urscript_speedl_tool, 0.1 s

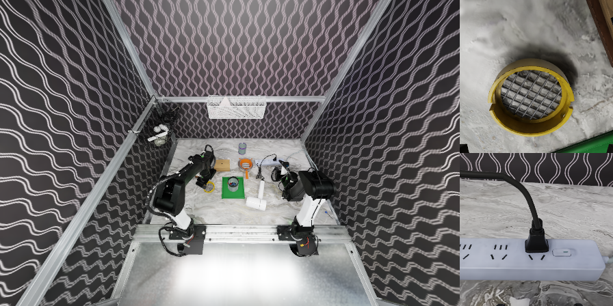R 348 829 525, -6 26 96, 100 -1 6, 44. L -151 808 407, 1 100 2, 46 -2 89, 92. Camera 887, -1 78 63, 100 1 0

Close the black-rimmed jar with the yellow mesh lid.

speedl(in_tool([0.000, 0.000, 0.000, 0.00, 0.00, 0.00]), a=5) # right
rq_move(133) # right
speedl(in_tool([-0.001, -0.003, 0.062, 0.00, 0.00, 0.00]), a=5) # left
rq_move(1) # left
